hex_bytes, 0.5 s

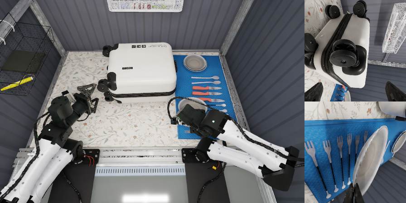R 212 698 333, 14 78 60, -5 -60 80, 4. L -260 622 420, 40 23 89, 11 -97 20, 93. Camera 827, 1 86 52, 100 -1 0

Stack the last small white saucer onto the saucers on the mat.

6439EF95680076087CFFF800800800800800800000
